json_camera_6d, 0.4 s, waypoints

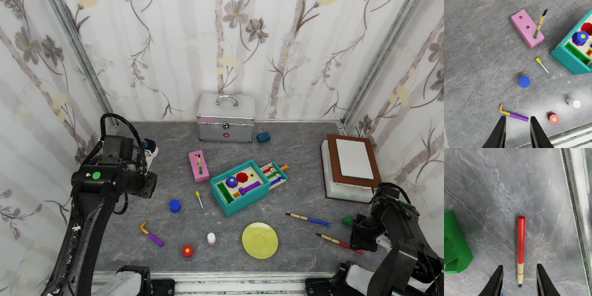R 440 310 812, -1 63 78, -42 70 -57, 37. L -212 101 711, 16 15 98, 95 25 -19, 27. Camera 881, 0 -63 -78
{"right": {"position": [0.440, 0.310, 0.812], "rotation": [0.906, 0.333, -0.261, -0.423, 0.703, -0.572], "gripper": 0.037}, "left": {"position": [-0.212, 0.101, 0.711], "rotation": [0.274, -0.956, 0.106, 0.949, 0.251, -0.193], "gripper": 0.027}}

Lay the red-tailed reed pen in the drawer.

{"right": {"position": [0.443, 0.339, 0.841], "rotation": [0.905, 0.334, -0.264, -0.426, 0.701, -0.572], "gripper": 0.038}, "left": {"position": [-0.212, 0.101, 0.711], "rotation": [0.275, -0.956, 0.106, 0.949, 0.251, -0.192], "gripper": 0.027}}
